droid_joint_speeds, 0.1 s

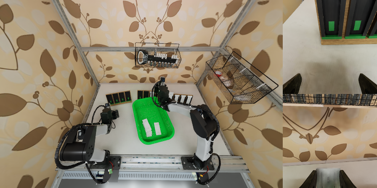R joints 31 116 76 35 35 3, 541 -90 221, 100 -7 -7, -7 -100 -1, 38. L joints 1 87 22 31 -10 -7, 361 340 43, 80 19 -56, 22 -97 -2, 94. Camera -47 61 792, 63 1 -77, 1 -100 -1

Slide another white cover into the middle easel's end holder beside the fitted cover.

[-0.01, 0.09, -0.02, 0.12, -0.01, 0.00, 0.65, 0.00, 0.00, 0.00, 0.00, 0.00, 0.00, 0.00]
